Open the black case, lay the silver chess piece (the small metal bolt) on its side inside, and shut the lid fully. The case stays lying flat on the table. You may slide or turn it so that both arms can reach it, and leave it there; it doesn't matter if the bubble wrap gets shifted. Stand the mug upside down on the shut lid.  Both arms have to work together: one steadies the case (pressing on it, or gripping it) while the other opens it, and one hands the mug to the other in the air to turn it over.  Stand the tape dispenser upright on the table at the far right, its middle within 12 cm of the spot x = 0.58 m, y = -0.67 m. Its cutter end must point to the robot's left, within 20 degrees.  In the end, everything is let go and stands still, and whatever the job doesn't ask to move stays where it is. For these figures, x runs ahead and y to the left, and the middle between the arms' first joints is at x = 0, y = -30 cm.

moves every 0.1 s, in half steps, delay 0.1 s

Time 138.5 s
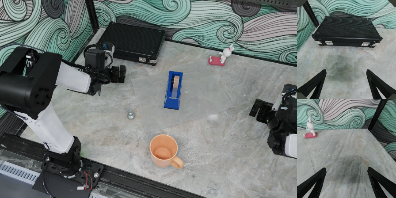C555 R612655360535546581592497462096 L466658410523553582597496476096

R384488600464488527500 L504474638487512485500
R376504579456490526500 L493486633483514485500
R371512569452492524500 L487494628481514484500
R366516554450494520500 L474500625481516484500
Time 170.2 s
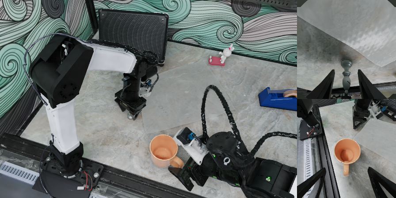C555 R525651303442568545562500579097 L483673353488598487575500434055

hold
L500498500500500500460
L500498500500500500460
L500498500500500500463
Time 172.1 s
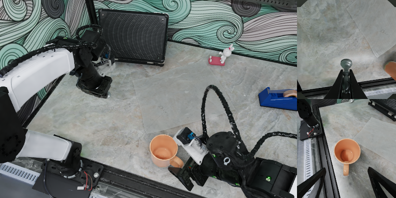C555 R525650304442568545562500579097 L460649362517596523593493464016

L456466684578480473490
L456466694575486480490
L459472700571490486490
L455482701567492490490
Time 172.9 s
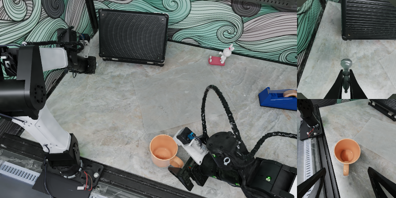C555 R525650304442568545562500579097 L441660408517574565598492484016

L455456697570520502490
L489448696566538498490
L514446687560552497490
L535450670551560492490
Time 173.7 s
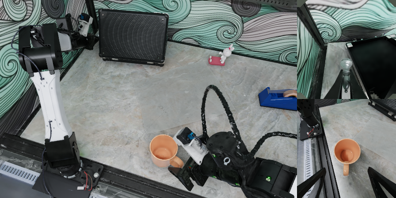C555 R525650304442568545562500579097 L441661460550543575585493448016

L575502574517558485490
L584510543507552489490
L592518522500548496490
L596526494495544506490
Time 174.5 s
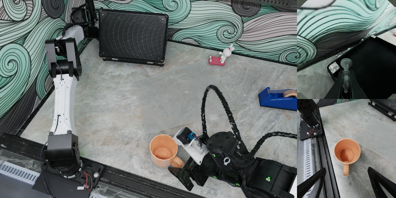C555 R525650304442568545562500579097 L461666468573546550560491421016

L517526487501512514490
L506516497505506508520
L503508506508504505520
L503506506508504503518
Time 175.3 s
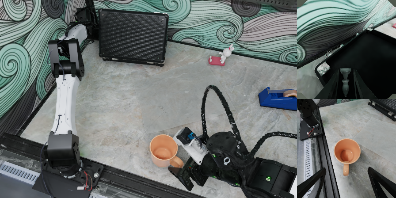C555 R525650304442568545562500579097 L463669467573550547556496418035

L487486509501494488500
L471468516504490480500
L462452521504486472500
L439442515506478471500
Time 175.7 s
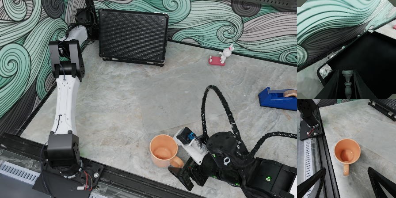C555 R525650304442568545562500579097 L463668468575544549557494418035

L414432509510470475500
L398430483509460487500
L393424467510454497500
L414424461510458503500
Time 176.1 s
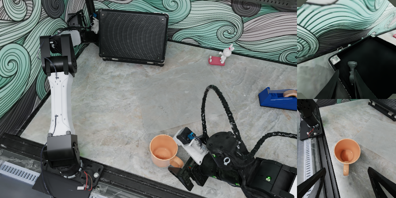C555 R525650304442568545562500579097 L450668463569541559569486429035

L442412475519464508500
L466412497523476508500
L483420510520486504500
L489428517520494502500
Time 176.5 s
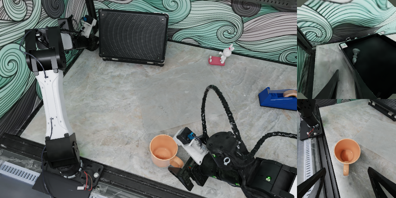C555 R525650304442568545562500579097 L443665459558543569579490440035

L495436510516496499500
L497438508514498499500
L499440506514498499500
L499444506512500499500
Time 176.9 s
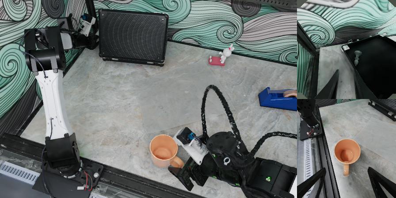C555 R525650304442568545562500579097 L442663460557542571580492441035

L498456504510500499500
L500476502
hold
L502508498
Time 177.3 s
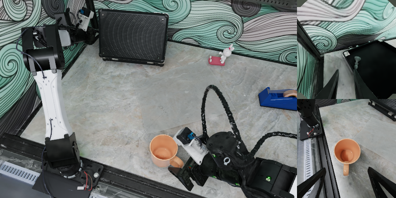C555 R525650304442568545562500579097 L442656461557538573580495441035

L502508498
L502508498
L502508498
L502508498
L502508498
L502508498
L500508498
L500508498
L488492495500486500500
L477474490504474500500
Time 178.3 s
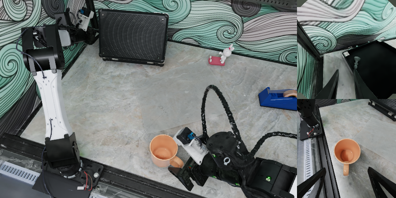C555 R525650304442568545562500579097 L442657460557538573580494440035

L454440484512450501489
L435392489524432504489
L431356486533428505489
L436342479535430507494
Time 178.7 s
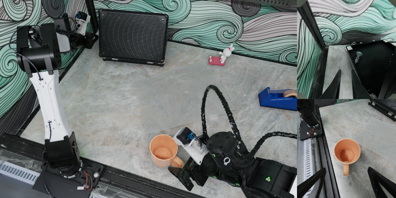C555 R525650304442568545562500579097 L436653454538539584592494462023

L459356447528448504500
L477376418520464502500
L521410418514478501500
L561432435512486503500
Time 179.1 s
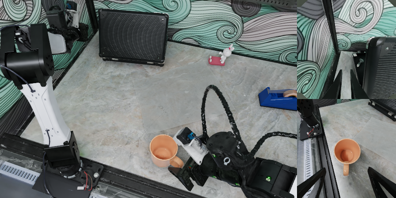C555 R525650304442568545562500579097 L433634441520532593598498480020

L609464463508490501500
L635488478504492502500
L605508511504488502500
L569516536506484501500
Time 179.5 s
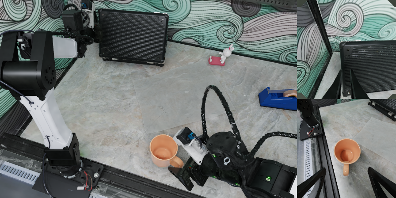C555 R525650304442568545562500579097 L457632435524531592597499475020

L524526572502482502500
L501538600496482502500
L497540609490486503500
L499552604482488506500
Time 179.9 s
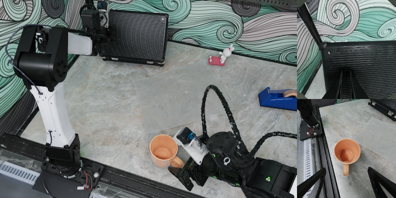C555 R525650304442568545562500579097 L462637448520533592598499479020

L500576590476490506500
L501598578470492507500
L499616558468492507500
L500624546467492509500
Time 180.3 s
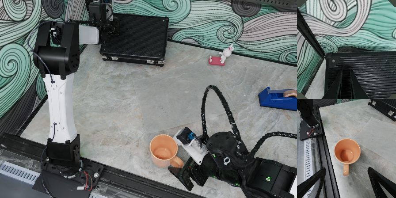C555 R525650304442568545562500579097 L464645463519541590598499480020

L497618530469494509500
L496612522471494509500
L494598503473494508500
L493584489475494508500
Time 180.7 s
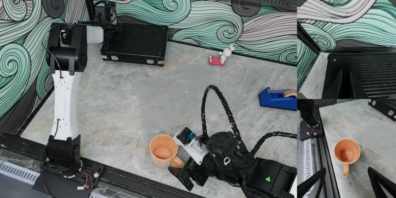C555 R525650304442568545562500579097 L464658468517551584598499481020

L490576481477494508500
L492574481478494506500
L492586477475494508500
L489598471471494509500
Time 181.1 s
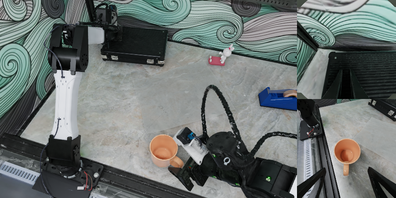C555 R525650304442568545562500579097 L464660467517553583598499481020

L489602471469496509500
L491606469469496509500
L492570483480494506500
L494534497492494505500
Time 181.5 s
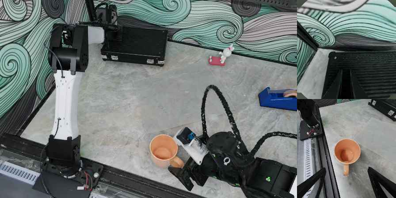C555 R525650304442568545562500579097 L464660467517554583598499481020

L494504501496494504500
L496474504498494504500
L496452504498494504500
L496428504
L496432504504496502500
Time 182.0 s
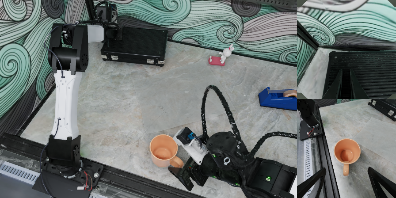C555 R525650304442568545562500579097 L464658467516557581598499481020

L496440504506496501500
L496450504506496501500
L497458506506496501500
L497458508508496501500
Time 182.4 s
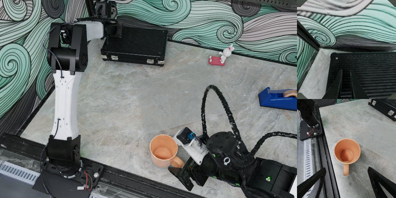C555 R525650304442568545562500579097 L464656466516558580598499481020

L497456508510496501500
L497458508510496501500
L499464508508496501500
L501476506506498501500
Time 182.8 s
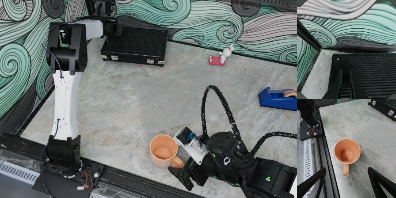C555 R525650304442568545562500579097 L463652467515556582598499483020

L502492502
L504506498
L504510498
L502510498
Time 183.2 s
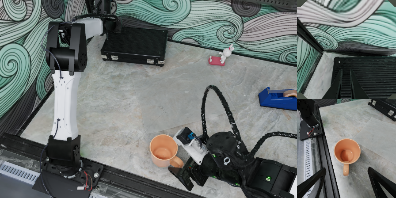C555 R525650304442568545562500579097 L463650468514554583599500483020

L500510500
L500510500
L500508498
L500508500
L500508500
L500508500
R495514506 L500508500
R487530513 L500508500
R474550524 L500508498
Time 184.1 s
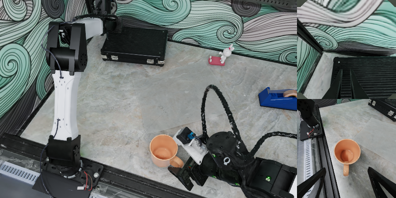C555 R524651304442567546562500579097 L463650468514554583599500483020

R464564529 L500508498
R455560536 L500508498
R449548540506500505500 L500506500
R449534540507500507500 L500504500
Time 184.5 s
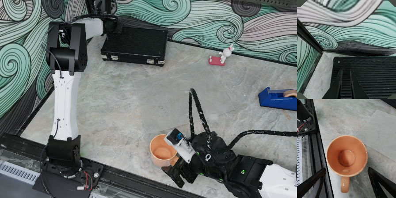C555 R519663309445571543562500578097 L463650467514554583599500483020

R453526538509500509500 L500504500
R464506527507500509500 L498504500
R472490520509500509500 L498504500
R479480514507500509500 L500504500
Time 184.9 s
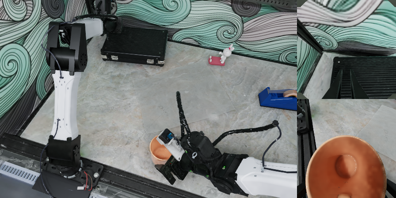C555 R516669312444570544562500578097 L463650467514554583599500483020

R483484511504500506500 L500504500
R489488507 L498504500
R489490507 L500504500
R492496505 L500504500
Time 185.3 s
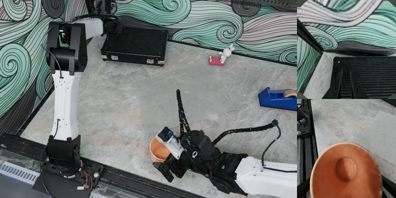C555 R514667313442568545562500579097 L463650467514554583599500483020

L500504500
L500504500
hold
L500504500
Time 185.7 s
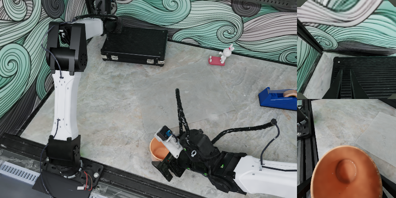C555 R514667313442568545562500579097 L463650467514554583599500483020

hold
hold
R502500500500500500460
R502500500500500500460
R502500500502500500460
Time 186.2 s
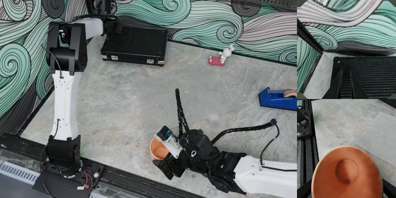C555 R514667313442568545562500579084 L463650467514554583599500483020

R502500500502500500460
R502500500500500500460
R500476500 L515484483497498488505
R502452500 L531466463496498476505
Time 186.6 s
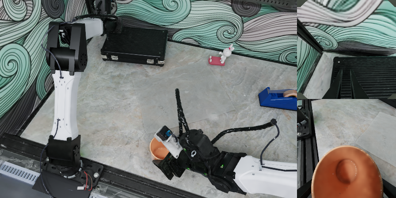C555 R514667313442568545562500579084 L463650467514554583599500483021

R500412504498504502490 L558434429494496458512
R495376512501508510490 L582388405497494442509
R484366554493532531490 L595344390500494430513
R481380584482554546490 L595328386501492422509
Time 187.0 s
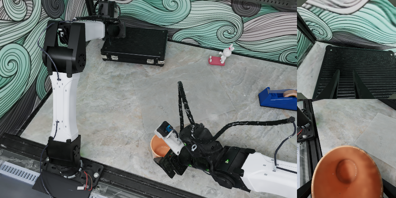C555 R513654314443569545564503577084 L473647454523558578597479488036

R490410613465572561490 L582350375493492420514
R493430629456584572490 L573380367485492419510
R496434639455586584490 L566406356477492420515
R492420645460588594490 L563416350473494420510
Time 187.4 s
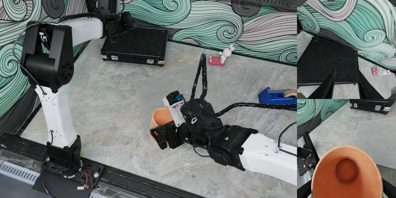C555 R514648331448566554585534541084 L485629434539551576583445494054

R497404655467586603490 L559422342471496420515
R500392661473586609490 L553424339469496420510
R512392662477582612490 L544438334463498421515
R522394661478580614490 L538448332459498423510
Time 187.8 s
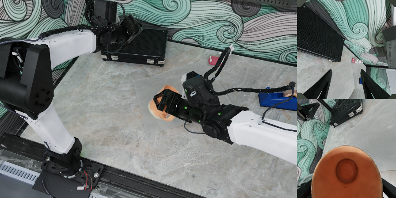C555 R517644354452557566570570490084 L493622408555547569559419508073

R536398660480576618490 L530466331453500424516
R546398661484574620490 L526480329450502426511
R544402635493560607490 L530494359450502434513
R536406611500548592490 L539504388455502442507
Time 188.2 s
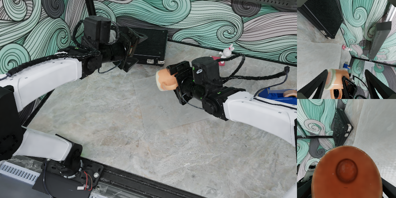C555 R525640376458547578519588457084 L497620381569541559529409529092

R514412569508528566490 L548504448470502458500
R498416542514512543490 L547506490482500473500
R492422525518504527490 L533490511495498484500
R492426521520500518490 L517482511501498488500
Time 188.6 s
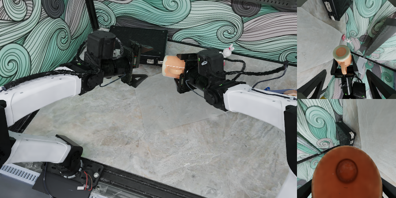C555 R528638382460543581494587451084 L504626375575540552517411543095

R492428521521498514490 L506468505507498489500
R492428521523498512490 L502466504509498491500
R494434519521498510490 L502470502507498493500
R497448514519498508490 L502474500508500495500
